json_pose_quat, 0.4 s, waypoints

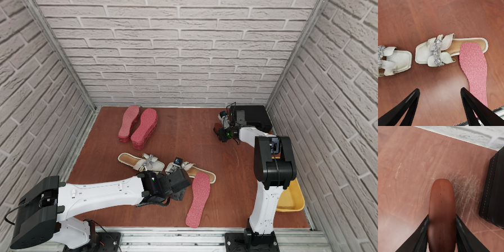R 511 -252 51, 57 23 -79, 38 -93 0, 43. L 201 0 97, 47 -15 -87, -37 -93 -3, 74. Camera -52 -57 802, 63 -1 -78, 0 -100 1
{"right": {"position": [0.511, -0.252, 0.051], "rotation": [0.063, -0.927, -0.181, -0.321], "gripper": 0.043}, "left": {"position": [0.201, 0.000, 0.097], "rotation": [0.033, 0.950, -0.184, 0.251], "gripper": 0.074}}

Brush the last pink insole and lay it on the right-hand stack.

{"right": {"position": [0.511, -0.251, 0.051], "gripper": 0.028}, "left": {"position": [0.154, -0.038, 0.088], "rotation": [0.030, 0.951, -0.166, 0.259], "gripper": 0.075}}
